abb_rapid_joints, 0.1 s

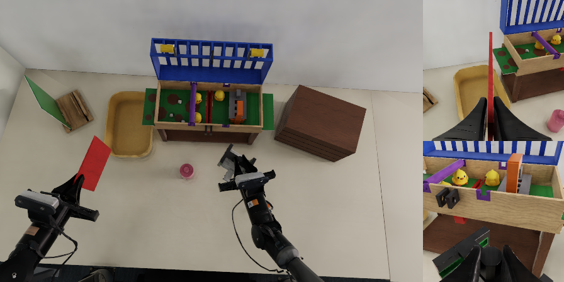R joints 35 88 -35 29 -36 -16, 376 -104 195, 91 30 -29, 30 -95 -6, 18. L joints 28 49 -46 -53 49 62, 275 290 333, 88 -21 -42, -23 -97 0, 4. Camera 195 -3 1002, 28 -2 -96, 5 -100 3
T_ROB_R: MoveAbsJ [35.0,88.3,-35.0,29.1,-36.1,-15.8], vmax, fine, tool0;
T_ROB_R: g_MoveTo 17.7;
T_ROB_L: MoveAbsJ [27.8,48.7,-45.7,-53.2,48.6,62.5], vmax, fine, tool0;
T_ROB_L: g_MoveTo 3.7;

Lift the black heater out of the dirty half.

T_ROB_R: MoveAbsJ [35.7,96.4,-33.5,27.0,-44.8,-12.1], vmax, fine, tool0;
T_ROB_R: g_MoveTo 0.0;
T_ROB_L: g_MoveTo 0.0;
